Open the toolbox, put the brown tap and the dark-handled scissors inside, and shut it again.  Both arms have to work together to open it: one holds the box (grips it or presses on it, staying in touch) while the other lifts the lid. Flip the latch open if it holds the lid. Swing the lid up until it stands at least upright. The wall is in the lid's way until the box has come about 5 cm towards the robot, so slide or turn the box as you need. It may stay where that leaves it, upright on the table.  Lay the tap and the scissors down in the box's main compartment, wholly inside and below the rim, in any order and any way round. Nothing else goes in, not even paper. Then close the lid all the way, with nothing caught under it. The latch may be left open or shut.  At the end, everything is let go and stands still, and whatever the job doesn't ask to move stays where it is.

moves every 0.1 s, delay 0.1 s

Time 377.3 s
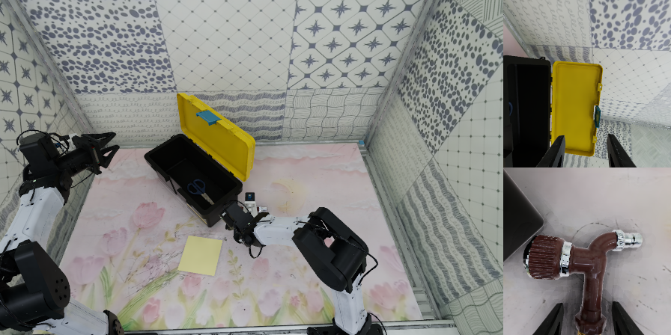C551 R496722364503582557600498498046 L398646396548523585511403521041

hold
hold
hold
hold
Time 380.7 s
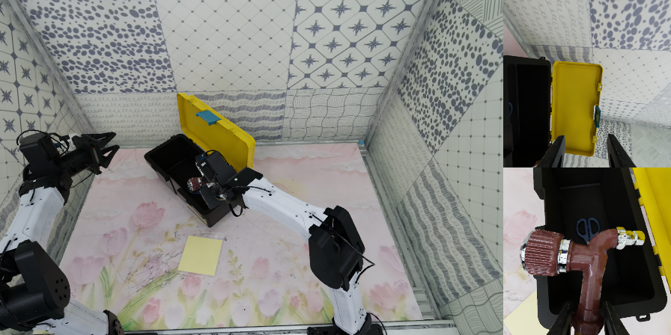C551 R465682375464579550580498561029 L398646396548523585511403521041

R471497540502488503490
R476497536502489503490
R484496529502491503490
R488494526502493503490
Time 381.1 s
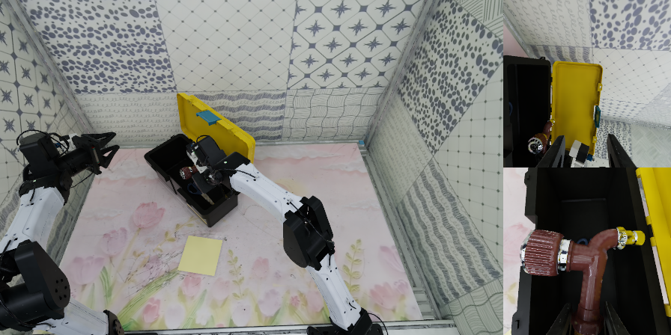C551 R458686389460579547575498566029 L398646396548523585511403521041

R491491515502494503490
R492489507502495503490
R493487500502495503490
R491485501503495504490
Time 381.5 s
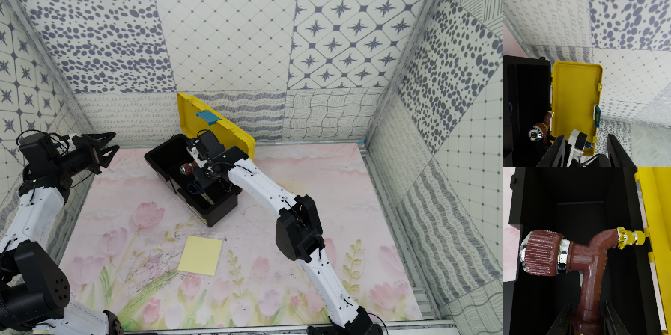C551 R457688394461580545574499567029 L398646396548523585511403521041

R490484502504495505490
R490484503505496505490
R491485503504497504490
R492486504504498504490
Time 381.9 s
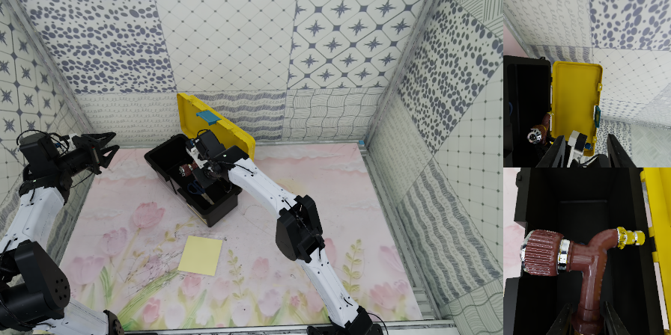C551 R457688393459580544572499569029 L398646396548523585511403521041

R494488504504499503490
R497495502
hold
hold
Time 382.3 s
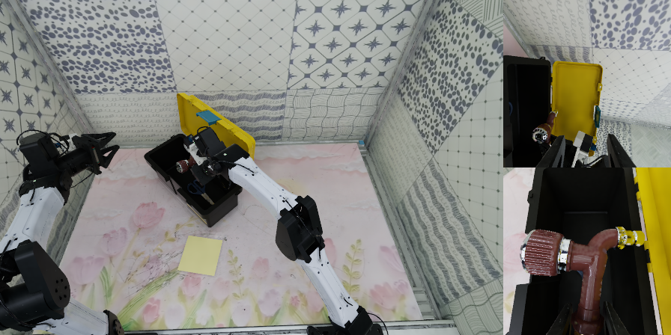C551 R455684395456577546571499570029 L398646396548523585511403521041

R502502500
R502502499
R502502499
hold
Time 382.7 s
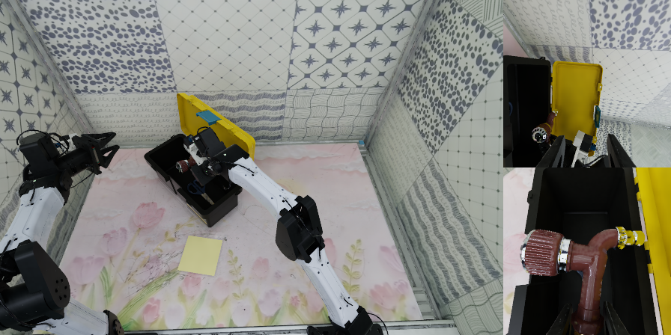C551 R455685395456577546571499570029 L398646396548523585511403521041

R501497500
R501496501
R500496500
R500496500
R498502502
R497509504
R495524506499500500490
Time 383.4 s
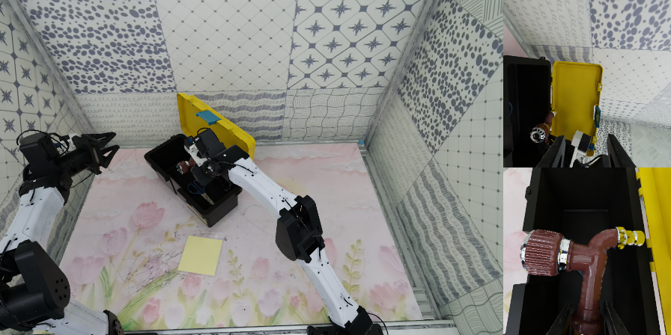C551 R455686395456577546571499570029 L398646396548523585511403521041

R494540507
R494555506496500497490
R494567506494500496490
R494569507494500495490
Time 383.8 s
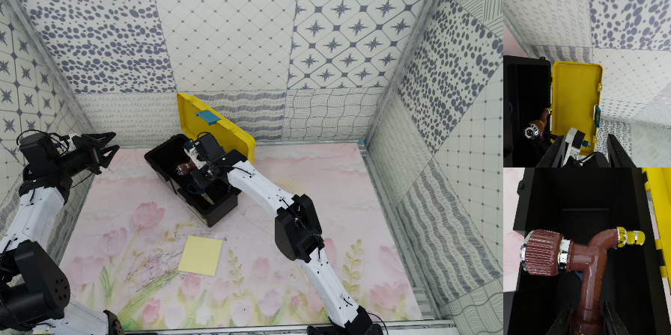C551 R454690396456577546571499570029 L398646396548523585511403521041

R494568506494500495490
R495559504495500496490
R495550505497500497490
R494537506
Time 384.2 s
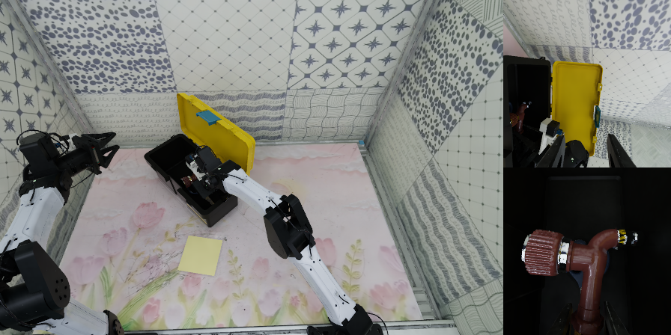C551 R453711397460582541571500570029 L398646396548523585511403521041

R493530507499500499490
R495521505
R497516503
R500513500
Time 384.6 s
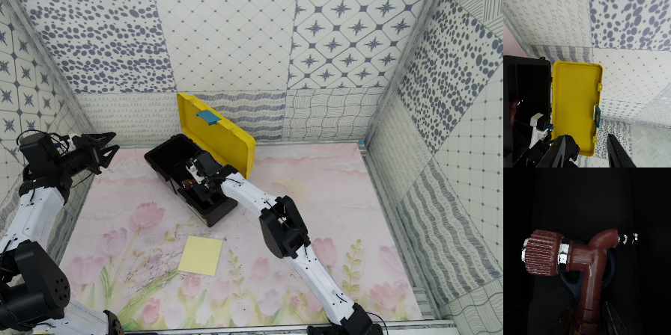C551 R451717399460582541571500570029 L398646396548523585511403521041

R500512500
R501512500
R502513498
R503512497
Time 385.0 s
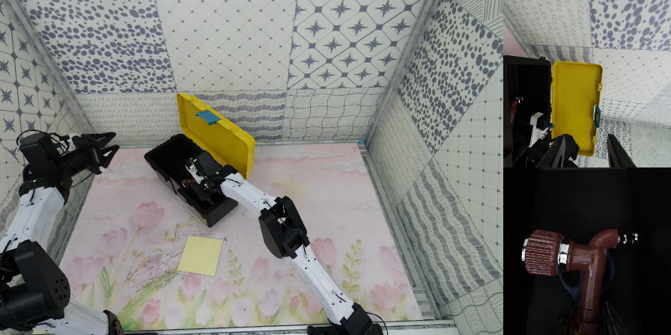C551 R451717400460582542571499570029 L398646396548523585511403521041

R502508497
R501504498
R501503498
R502503498
R502503498
R502503498
R501503498
R501503498
R501503498
R502503498
R502503499
R502503498499500500516
R501503498499500500516
